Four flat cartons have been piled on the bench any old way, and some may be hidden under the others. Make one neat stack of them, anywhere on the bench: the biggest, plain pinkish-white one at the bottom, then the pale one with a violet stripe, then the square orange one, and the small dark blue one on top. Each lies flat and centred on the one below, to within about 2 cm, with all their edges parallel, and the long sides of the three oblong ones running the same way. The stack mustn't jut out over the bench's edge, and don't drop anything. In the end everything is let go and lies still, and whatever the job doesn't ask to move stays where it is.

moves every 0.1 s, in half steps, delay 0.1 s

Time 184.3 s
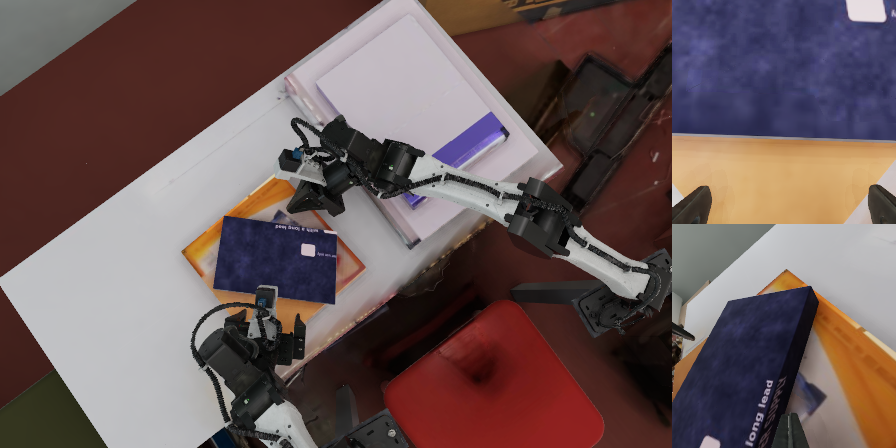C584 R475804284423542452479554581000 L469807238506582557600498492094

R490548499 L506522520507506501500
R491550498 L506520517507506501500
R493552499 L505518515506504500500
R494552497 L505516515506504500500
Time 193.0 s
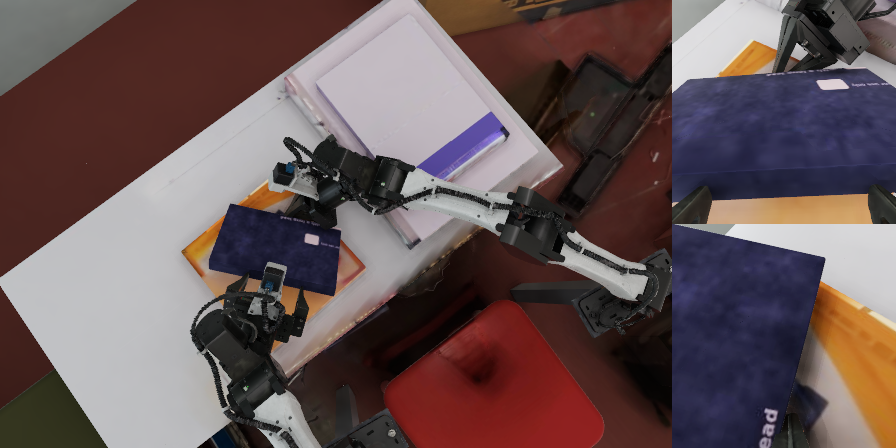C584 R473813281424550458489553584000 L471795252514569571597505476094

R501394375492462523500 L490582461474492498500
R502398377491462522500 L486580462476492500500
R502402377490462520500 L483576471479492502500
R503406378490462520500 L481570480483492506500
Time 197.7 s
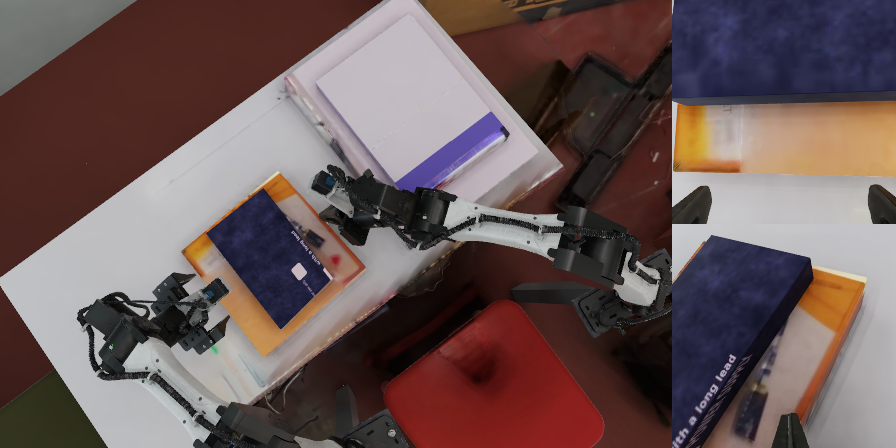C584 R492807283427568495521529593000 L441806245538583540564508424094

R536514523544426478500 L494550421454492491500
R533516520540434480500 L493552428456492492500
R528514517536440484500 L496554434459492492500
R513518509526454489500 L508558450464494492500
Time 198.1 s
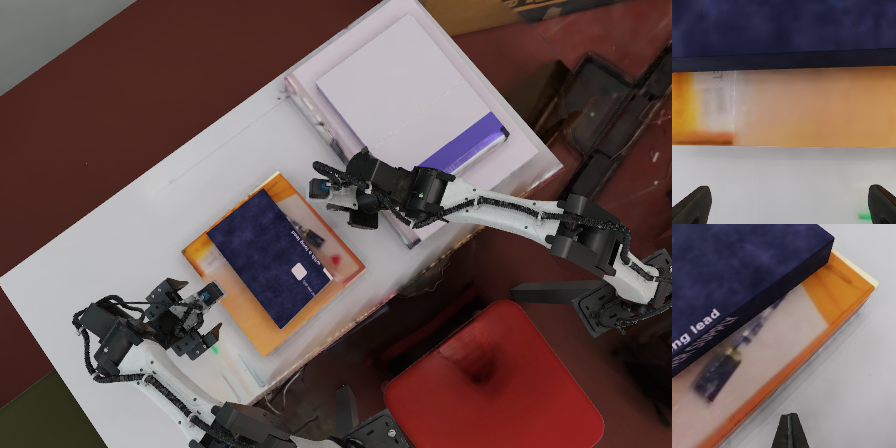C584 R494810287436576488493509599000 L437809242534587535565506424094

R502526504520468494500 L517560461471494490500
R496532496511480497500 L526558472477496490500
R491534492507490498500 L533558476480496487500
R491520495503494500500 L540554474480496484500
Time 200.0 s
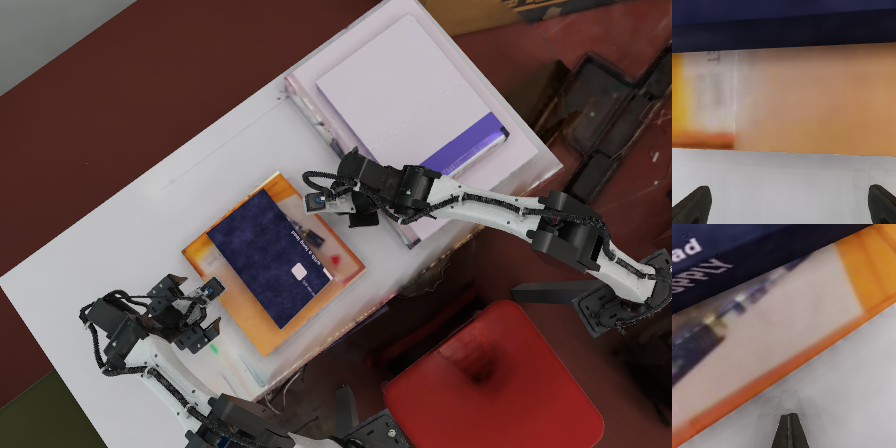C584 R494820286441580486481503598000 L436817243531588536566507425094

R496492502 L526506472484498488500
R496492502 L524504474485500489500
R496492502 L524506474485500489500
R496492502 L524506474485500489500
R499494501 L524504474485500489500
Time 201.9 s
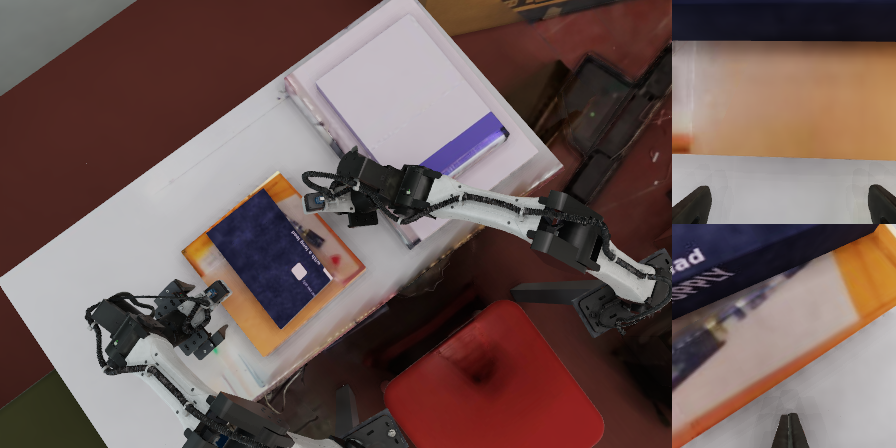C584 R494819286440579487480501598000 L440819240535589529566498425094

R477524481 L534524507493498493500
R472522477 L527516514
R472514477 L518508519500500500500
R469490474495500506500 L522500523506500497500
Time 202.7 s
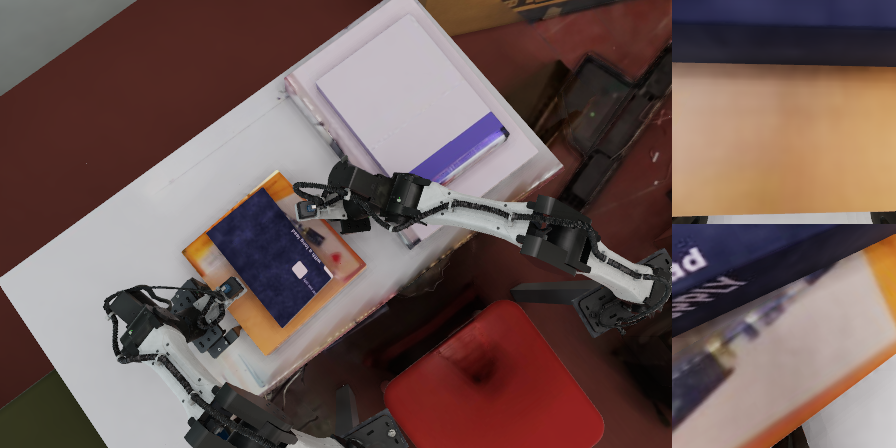C584 R491823284442581489480500598000 L446822240538589523566491425094

R430414370479462540500 L579462556525504464500
R428404360478460542500 L585458559527504462500
R426394350476456546500 L587456562528504461500
R426394350476456546500 L587456562528504461500
R427396352476456546500 L587456562528504461500
R426396353476456546500 L587456562528504461500
R427396352476456546500 L586456560528504461500
R427396352476456546500 L586456560528504461500
R427396352476456546500 L586456560528504461500
R426396353476456546500 L586456560528504461500
R427396352476456546500 L587456562528504461500
R420376348477454552500 L579438559537504469500
R416356344478452559500 L569420558546506477500
R414300339477450569500 L584398553548504471500
R413244335478448580500 L595378550549502464500
R416232338477448584500 L588354564554504462500
R420220342475450586500 L580336576559504462500
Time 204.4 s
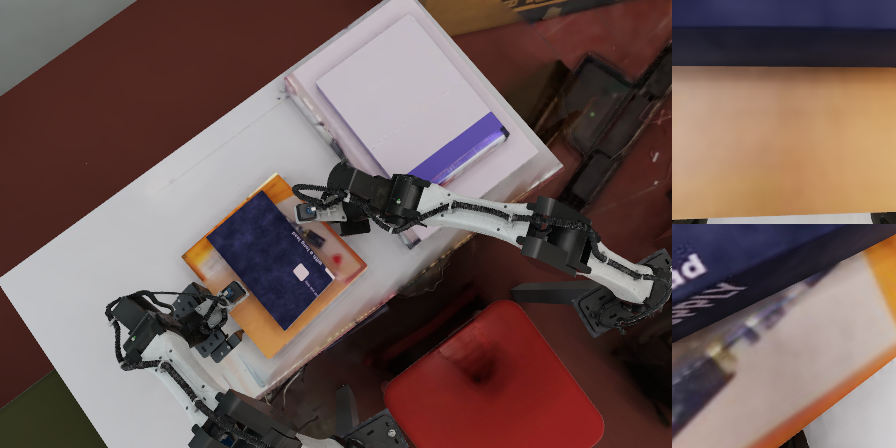C584 R490820283441579488480500598000 L447819238537589525567493426094

R424232343477450584500 L577344579559506462500
R426252345478448580500 L574354579558506464500
R430280343478446575500 L578372577555506464500
R433300343477446569500 L582382576552506464500
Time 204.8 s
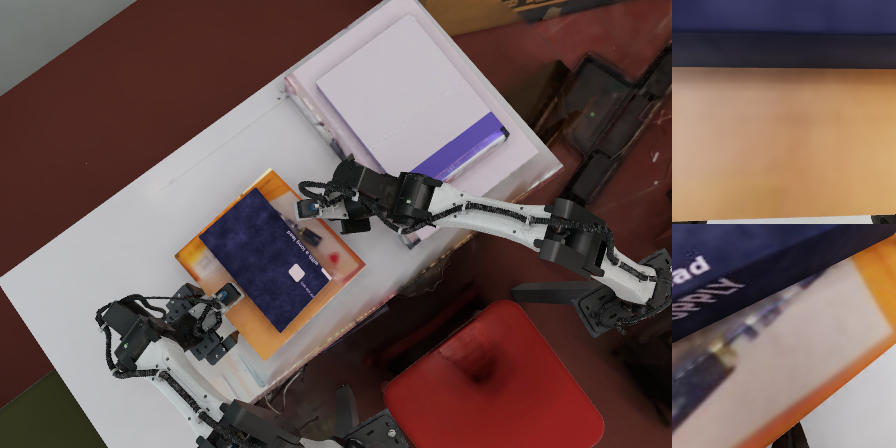C584 R489810283434575489481497598000 L446813238538588528567495426094

R436310343476446568500 L582388576551506465500
R436312343477446566500 L582388576551506465500
R437312341477446566500 L582388576551506465500
R436310343477446566500 L582388576551506465500
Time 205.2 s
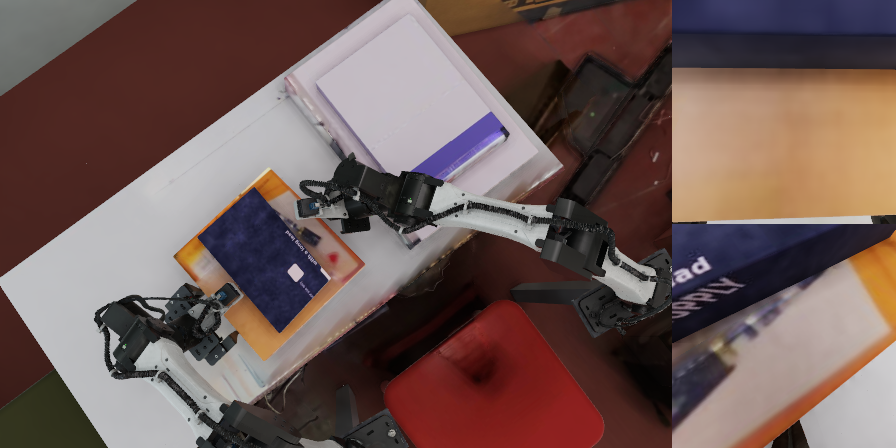C584 R489810283434574489481498598000 L446813238538588528567495426094

R436310343477446566500 L582388576552506467500
R437310341477446566500 L582388576552506467500
R447316354478446562500 L597374587555504458500
R458324366480446560500 L613362599556502451500
R484314382478446556500 L626336614561500442500
R506306394478446550500 L635316627567500439500
R520286413479446549500 L644294641568500441500
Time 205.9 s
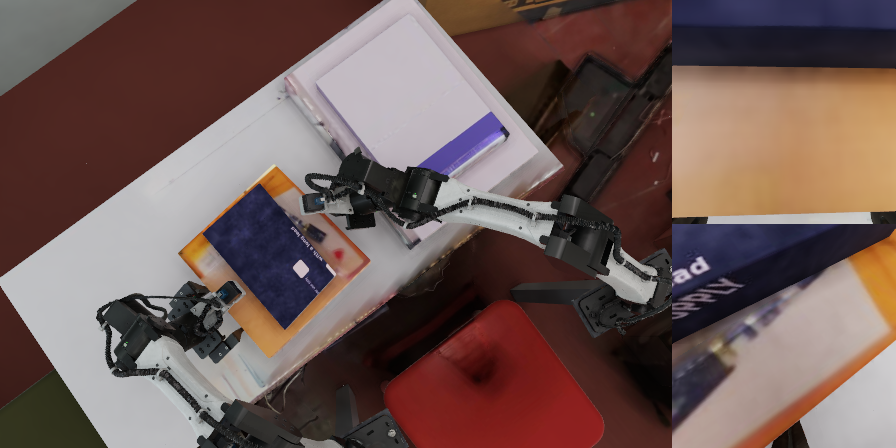C584 R493808287434574488482500598000 L450809242544584532567493426094

R531276422479446549500 L652282645567500442500
R532264429482444552500 L655278648563504449500
R533262432484444553500 L657280645560506455500
R534288436484444550500 L658292651561510464500
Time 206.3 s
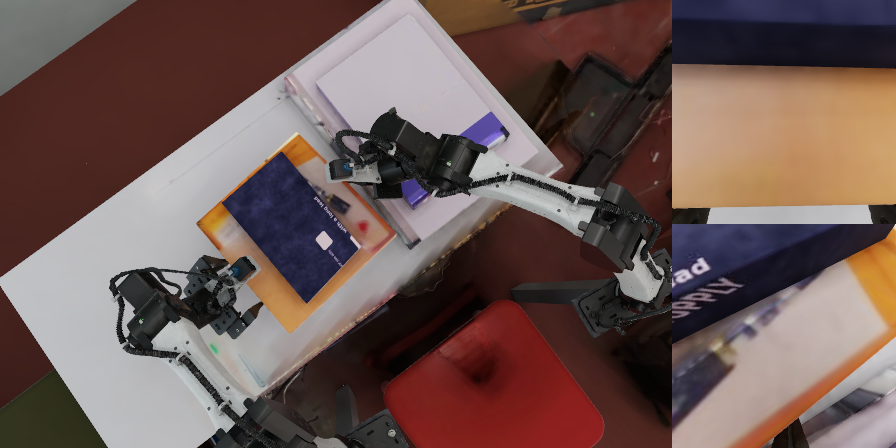C584 R505792300432573489483499599000 L462796256551577539566494425094

R534308439485444549500 L656302655562512471500
R536334446484444547500 L654344666557514474500
R539352452485446546500 L650382676553516478500
R535400459479448540500 L657390680556520478500
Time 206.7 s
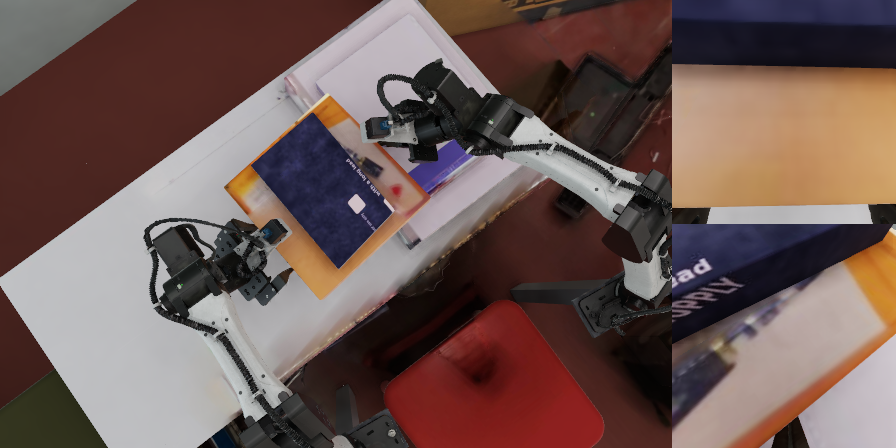C584 R519785315432572489484500599000 L476788271551577539566493425094

R530440465472450534500 L662392684559524478500
R527440468470454535500 L672386683567528469500
R521440471470456538500 L680370679575532460500
R514440470469460542500 L680366671579534456500
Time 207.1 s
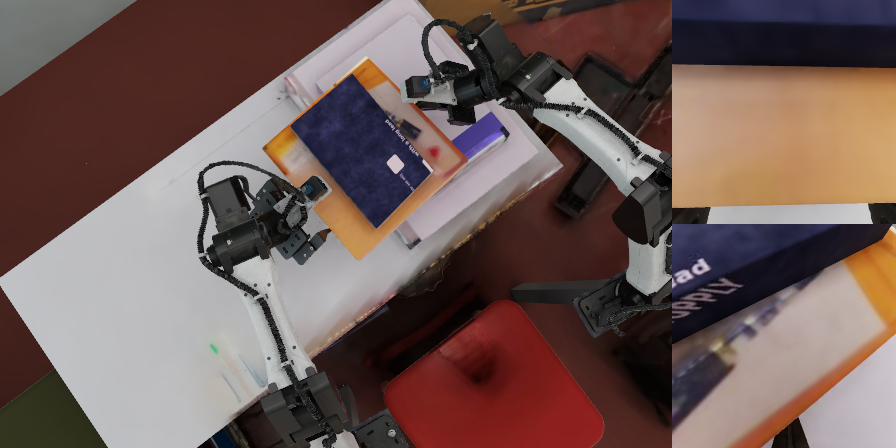C584 R535786332433573490486500599000 L491790288553576537565492424094

R509438473468462544500 L678360664583536454500
R497442470469466548500 L672358653583536457500
R487448467472470551500 L666356642583538460500
R477458451468474549500 L651360625581538466500
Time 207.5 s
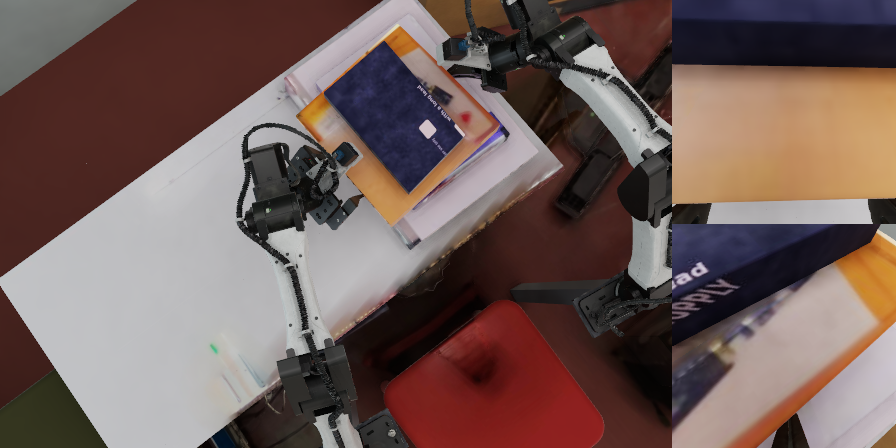C584 R549788347429571493491500600000 L505794303559570541564490424094

R465468441467476548500 L639362615580538473500
R450484421465472544500 L621384590574536476500
R441492410466470540500 L609402576568534479500
R432490402466468537500 L602402567570534480500
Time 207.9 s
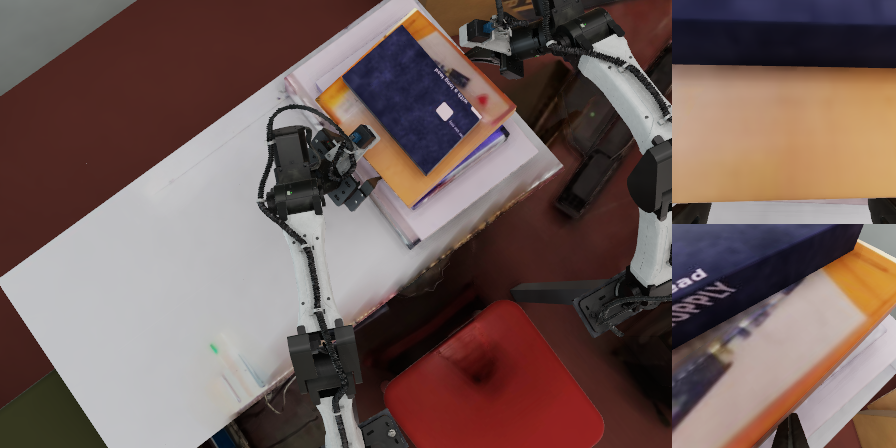C584 R554791353426567497496499600000 L511798309561568542564490424094

R428490395465466535500 L596404561570534480500
R432492397465468533500 L592406560566534482500
R435494399464470530500 L587406559564532483500
R441498402464472527500 L580414555559530483500
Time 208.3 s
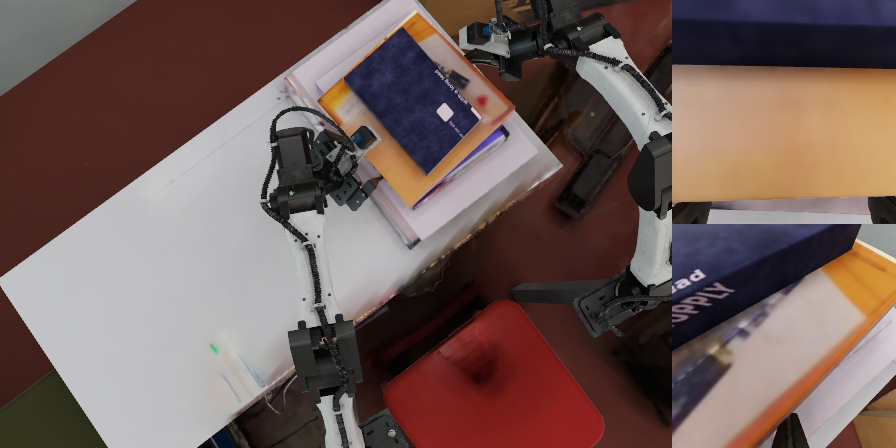C584 R554795353425566498496499600000 L511801310561567542564490424094

R447502407464474524500 L573426554555528485500
R448500409464476521500 L570430551553526486500
R450496410465476520500 L567436548549526488500
R447488410467476521500 L566436547549526488500
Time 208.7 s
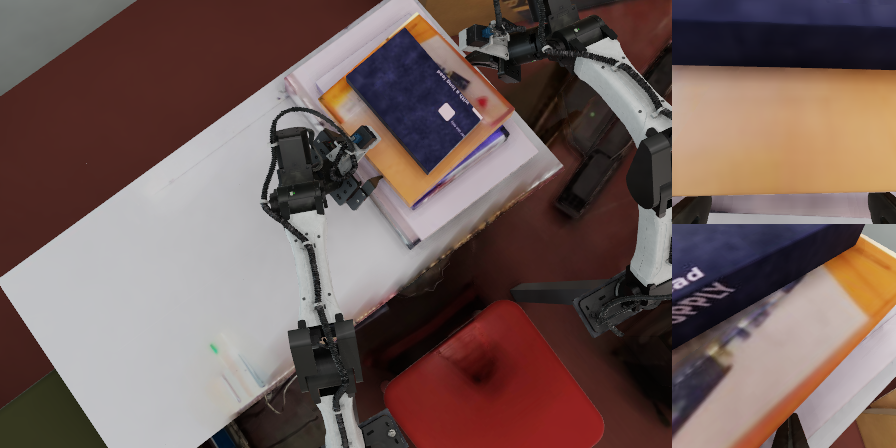C584 R555799354426567497497501600000 L511801310561566543564491424094

R445480409468476523500 L567434545546526488500
R445478409468476523500 L565434544546526488500
R445476409467476524500 L565436544546526488500
R444476407467474524500 L565436544546526488500
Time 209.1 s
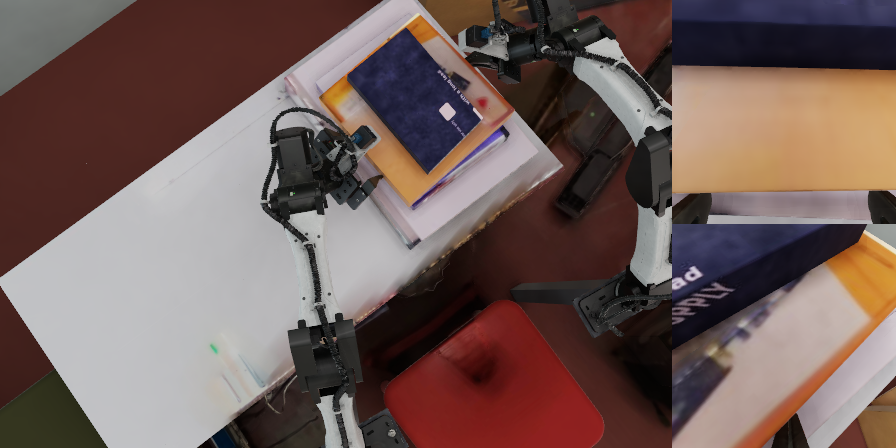C584 R555800354426568497497501600000 L511801311561566544564491424094

R444476407467474524500 L567436543546526488500
R444474407468474525500 L567434543546526488500
R442472409468474525500 L567436543545526487500
R442470409468474525500 L567436543545526487500
R442470409468474525500 L567434543545526487500
R442470409468474525500 L564428543545528487500
R442468406468474525500 L563422541543530485500
R441468408468474525500 L558420543543532485500
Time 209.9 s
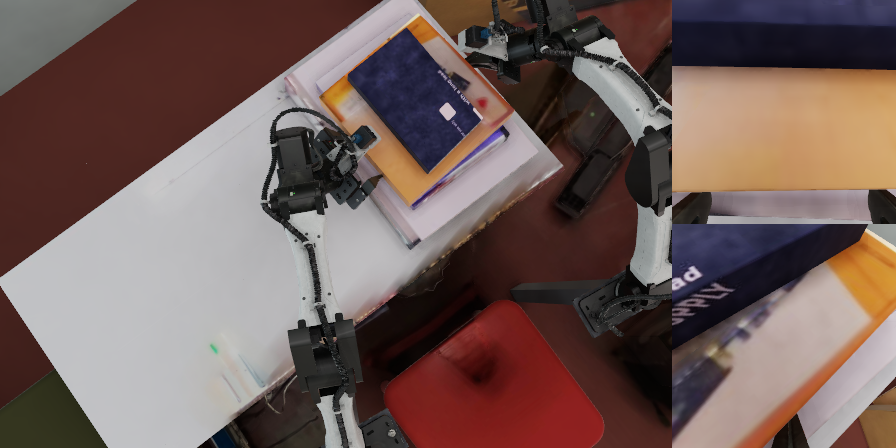C584 R555801354427568497497501600000 L511801311561566544564492423094

R441466408470474527500 L556420546543532485500
R441466408470474527500 L553420549546534485500
R440464409470474527500 L553418552549534485500
R440466409470474527500 L553418554549532485500
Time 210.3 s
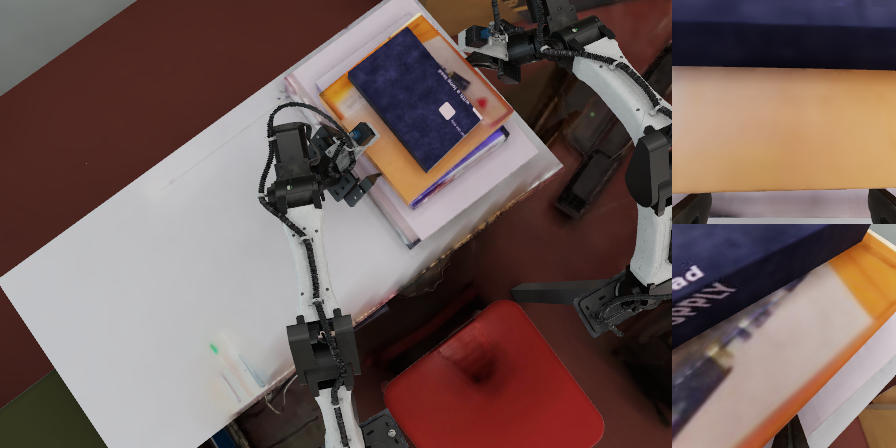C584 R556801354427568497498501600000 L510801312563566541561490422094

R438464408470474527500 L555416553550530487500
R438464408470474527500 L557416550550528487500
R438466408470474527500 L558416546550528487500
R438466408470472527500 L558416546550528487500
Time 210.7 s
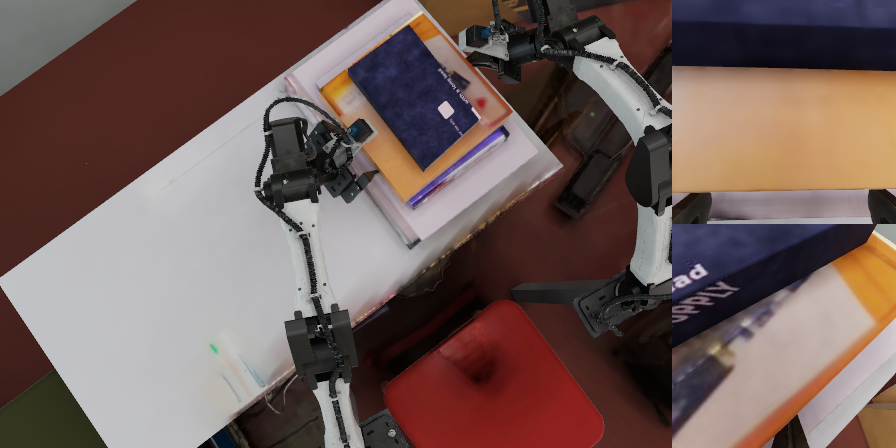C584 R556801354427568497498501600000 L510801313563566540560491421094

R438466405469472528500 L558416546550528487500
R438464408469474528500 L558416546549526485500
R438464408470474527500 L560416544549526485500
R438464408470472527500 L560416544549526485500
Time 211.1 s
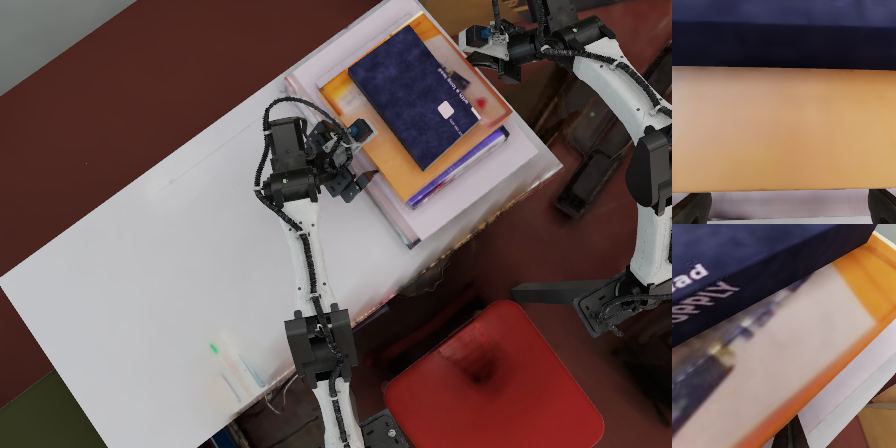C584 R556801354427568498498501600000 L509801313563566540560491420094

R438466405469472528500 L560416544549526485500
R438464408470474527500 L560416544549526485500
R441452413476474526500 L557412544549522488500
R446440417480474525500 L554406542546520491500
R464456439484482518500 L535418535539514496500
R481472458485488511500 L517432529532510497500
R500484473485492508500 L501430514528508499500
R516496485485494502500 L484428499524506500500
R532488497485496502500 L470424486523506502500
R546484509485498502500 L455420472520506502500
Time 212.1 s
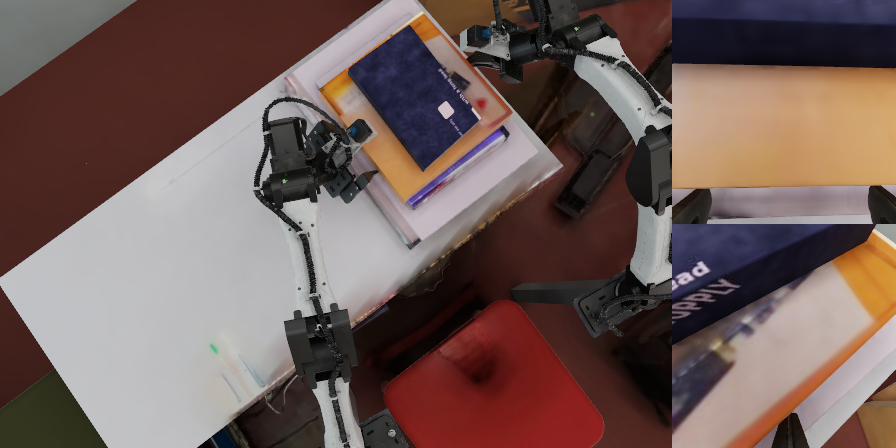C584 R557800354428569496497502600000 L509802312563567539559491420094

R552474521487498505500 L448408465523504502500
R556468527489500506500 L439400463526502502500
R545430517499500513500 L448398465526502502500
R533396503506500517500 L459398473527502503500
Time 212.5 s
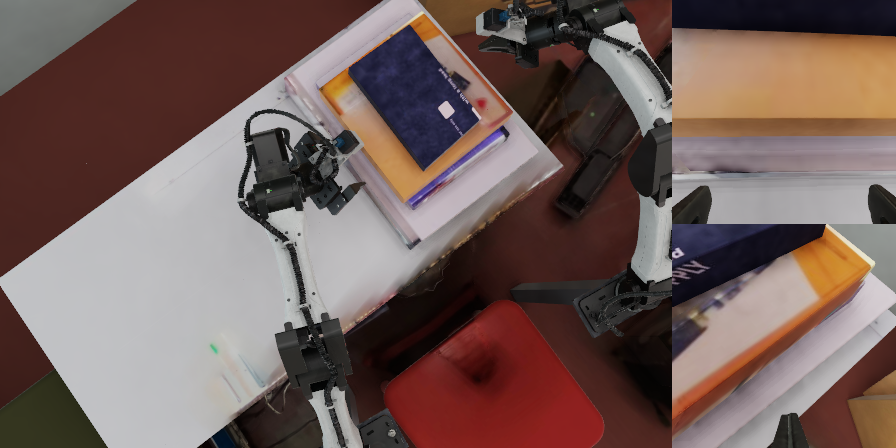C584 R565795362427569500499499600000 L501797306562567540560491421094

R522406488501502517500 L472402480530502506500
R516404485499506518500 L478406485533500509500
R526406478492508520529 L480408484533500509500
R536418470484510520529 L477408484532498510500
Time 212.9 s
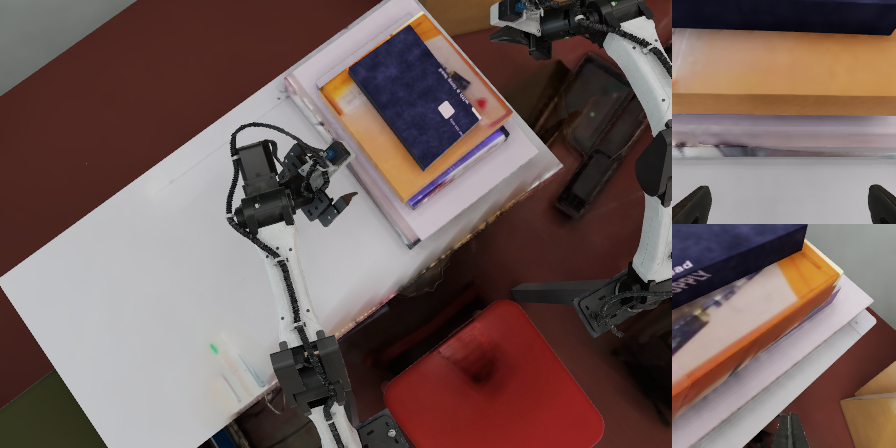C584 R567788363425566503500496600010 L500792300562568541561491421094

R544430476484510520540 L473408486533496511500
R546436483488510522540 L471412484532496513500
R545438484490510523540 L471412484532496513500
R543434480491510524536 L473412486532496513500
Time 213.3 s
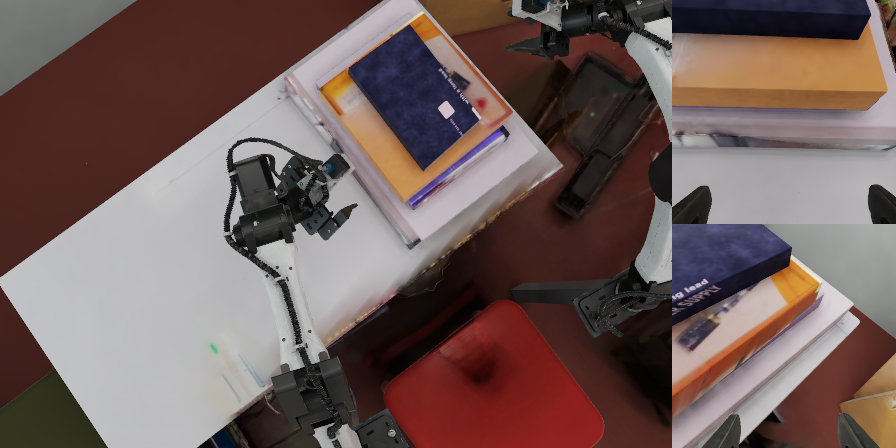C584 R574783363421562505506500600073 L499786294560567543563493423094

R542432481495510526521 L475418480529496513500
R540434483497510524508 L479424475526496510500
R536446487498508523500 L485436475520498508500
R531458493499506518500 L488446478516498504500
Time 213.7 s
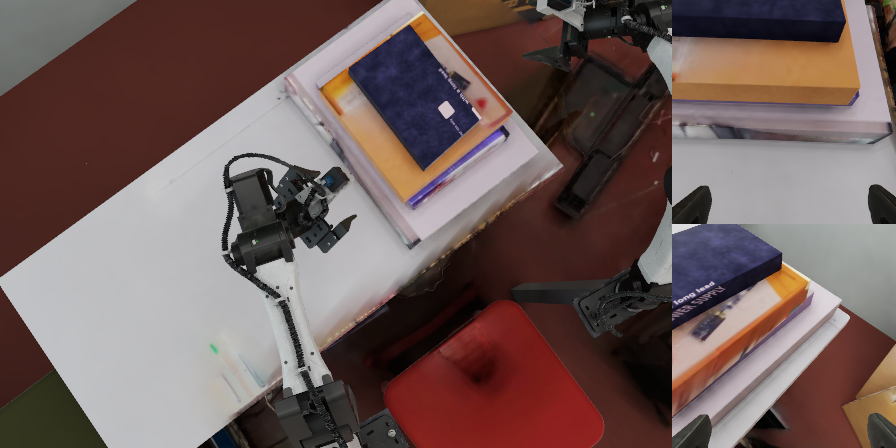C584 R581779363418556510512501599093 L499782289559567545564495424094

R521474495498504514500 L491458483511498502500
R514482494498502511500 L492466488508500500500
R507480490496502510500 L493462493513500501500
R504478487496500510500 L490458499514500502500
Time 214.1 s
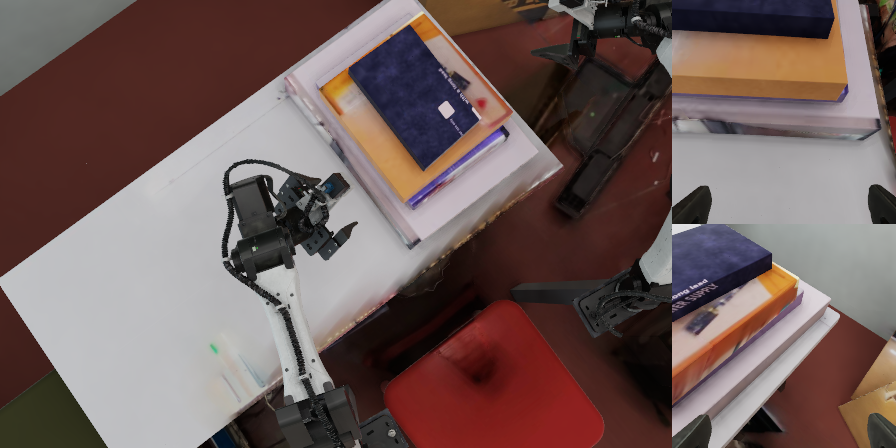C584 R583780364417555512514500599093 L499782286559568543564492424094

R505474486496500510500 L489458503517500502500
R505474486496500510500 L489456503519500503500
R505474486496500510500 L487456505519500503500
R505474486493500510500 L487456505519500503500
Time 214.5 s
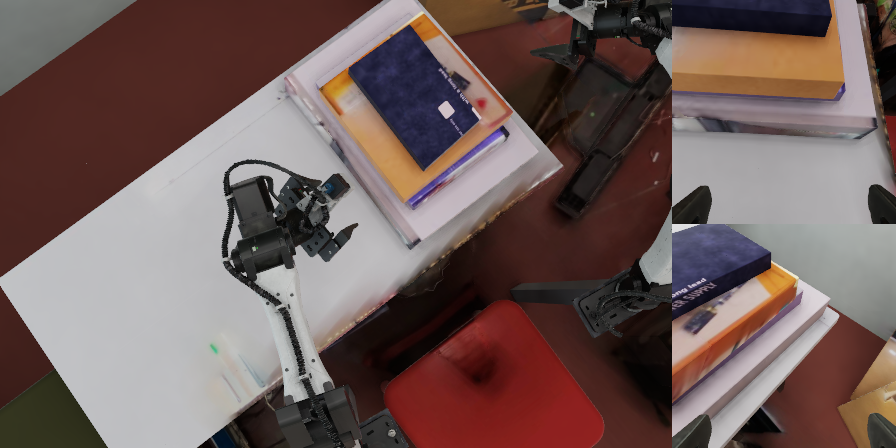C584 R583780364417555512514499599093 L499783286559568542564491424094

R505474486493500510500 L487456505519500503500
R505474486493500510500 L487456505519500503500
R505474486493500510500 L487456505519500503500
R505474486493500510500 L490458505519500503500
R505474486493500510500 L495464506517500502500
R505476486495500509500 L500478506513502501500
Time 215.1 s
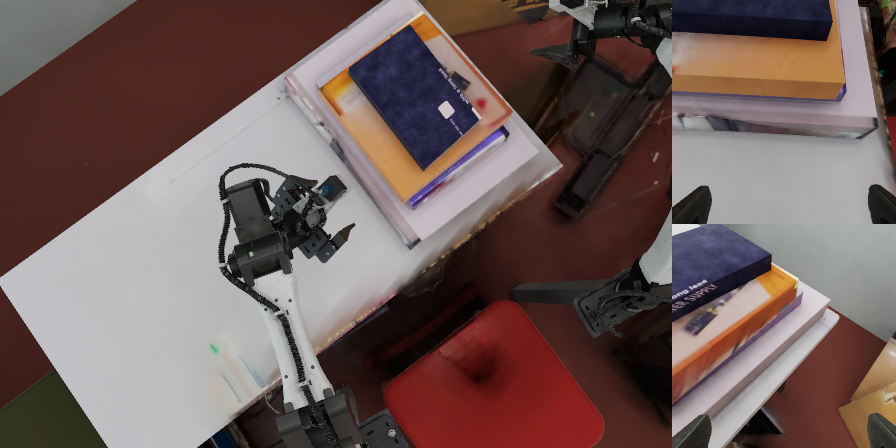C584 R584779364416554512514500599093 L498778285558567546566495425094

R502480486495500506500 L500492508508502500500
R499484486 L499496510507502501500
R499492486 L499496510507502501500
R500494489 L499496510507502501500
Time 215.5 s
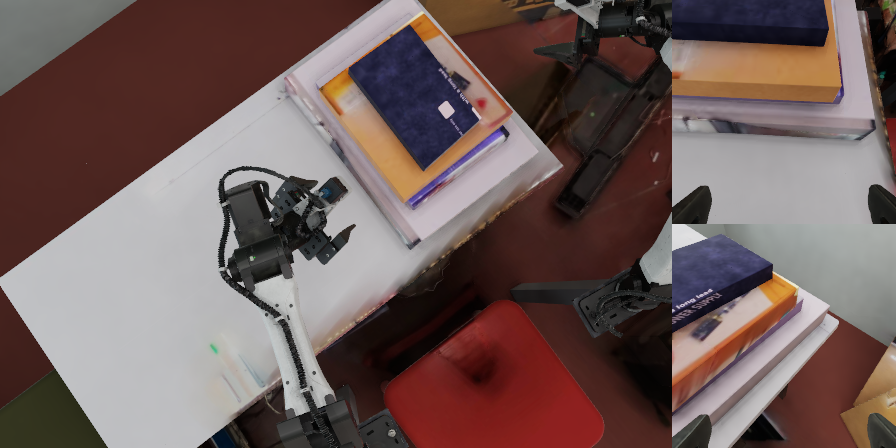C584 R584777364415552512514501599093 L498778285558567546566495425094

R500494489 L499496510507502501500
R500494489 L499496510507502501500
R501496490 L499496510507502501500
R501494490 L499496507506502500500
R501494490 L500498506
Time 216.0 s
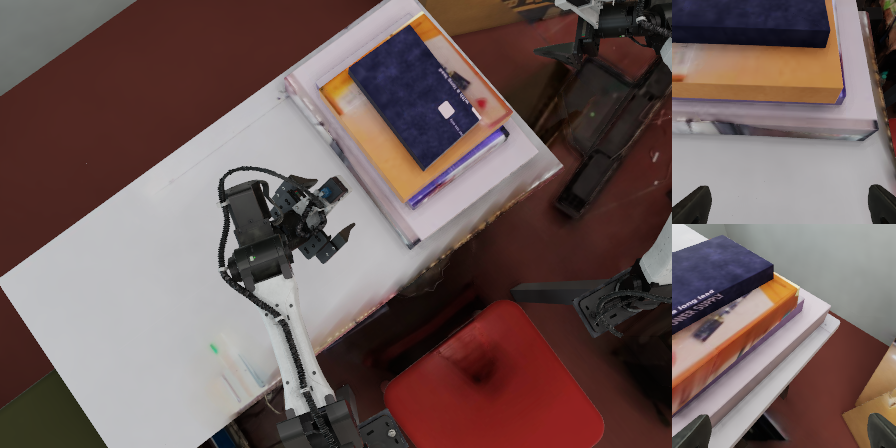C584 R584777364415551511514502599093 L498777286558566547565497424094

R500496492
R500496492
R501496493
R501498493
R501498493
R501498493
R501498493
R501498493
R500498494
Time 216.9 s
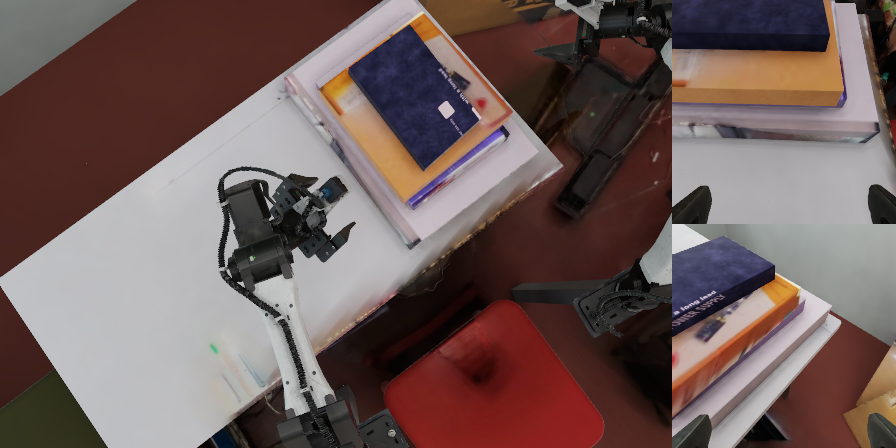C584 R584777363415552511514502599093 L498777286558566548565498424094

R500498497
hold
hold
hold
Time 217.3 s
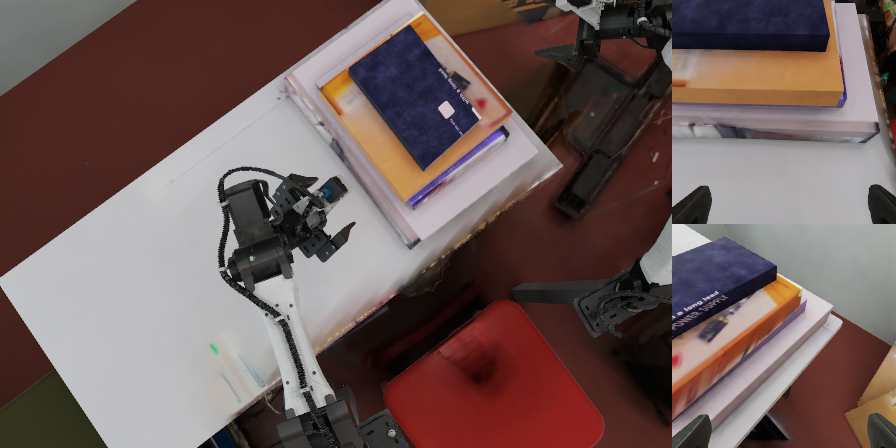C584 R584776363415552511514503599093 L498777286558566548565498424094

hold
hold
hold
hold
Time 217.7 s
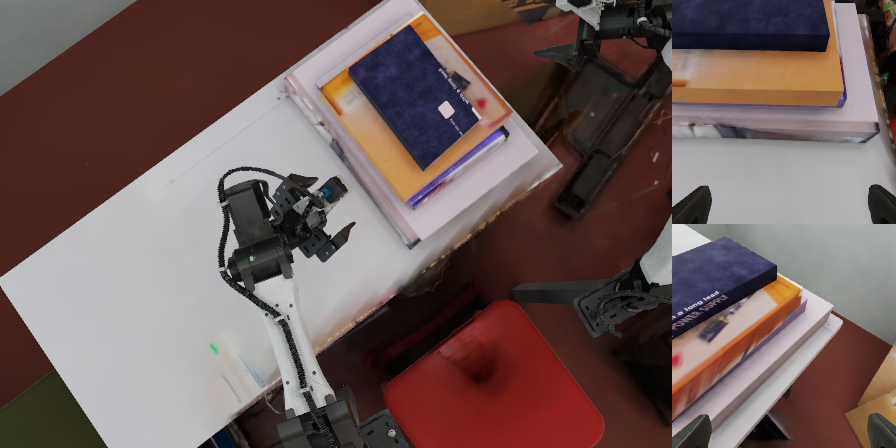C584 R584776363415552511514503599093 L498777286558566548565498424094

done
